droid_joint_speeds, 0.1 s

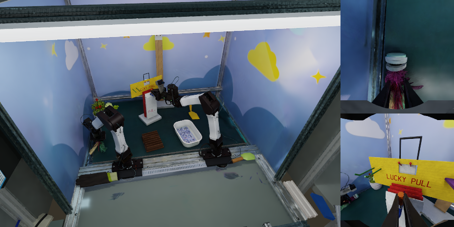R joints 41 105 75 30 -7 2, 420 85 303, 68 73 0, 73 -68 -3, 11. L joints 45 91 43 -20 11 40, 252 511 22, 41 13 -90, 8 -99 -11, 26. Camera -795 143 1051, 77 -12 -62, -15 -99 0

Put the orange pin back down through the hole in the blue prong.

[-0.01, 0.01, -0.01, 0.05, -0.01, -0.01, 0.94, 0.00, 0.00, 0.00, 0.00, 0.00, 0.00, 0.77]
